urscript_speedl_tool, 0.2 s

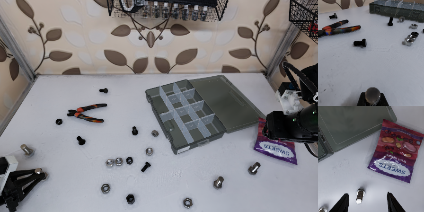R 323 429 295, 5 91 40, 99 0 -11, 49. L -349 537 222, 64 32 70, 74 -2 -67, 15. Camera 571, 0 74 68, 100 0 0

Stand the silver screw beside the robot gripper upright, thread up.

speedl(in_tool([0.000, 0.000, 0.000, 0.00, 0.00, 0.00]), a=5) # right
rq_move(121) # right
speedl(in_tool([-0.019, -0.001, 0.004, -0.01, 0.01, -0.02]), a=5) # left
rq_move(255) # left
